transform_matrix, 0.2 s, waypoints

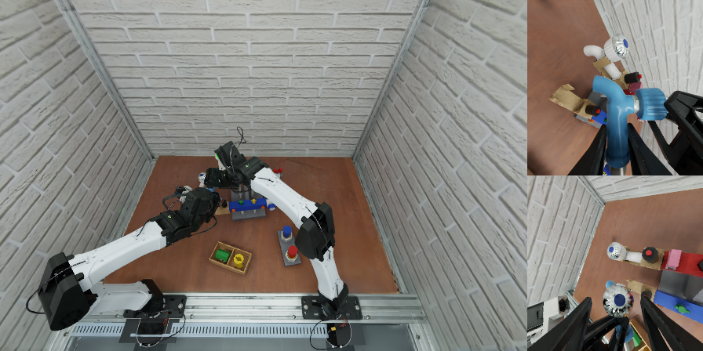R 362 112 251, 34 62 -71, 36 -78 -51, 63. L 321 115 209, 84 -14 -53, 42 -45 79, 24. Camera -140 -73 889, 64 1 -77, 1 -100 0
right matrix: 0.870 0.355 0.341 0.362 0.077 -0.782 0.619 0.112 0.486 -0.513 -0.708 0.251; gripper: 0.063
left matrix: 0.349 0.420 0.838 0.321 0.882 -0.450 -0.142 0.115 0.318 0.788 -0.527 0.209; gripper: 0.024

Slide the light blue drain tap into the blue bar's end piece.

right matrix: 0.869 0.363 0.336 0.368 0.083 -0.776 0.625 0.118 0.487 -0.515 -0.705 0.246
left matrix: 0.353 0.423 0.834 0.321 0.880 -0.453 -0.143 0.115 0.318 0.784 -0.533 0.208; gripper: 0.000
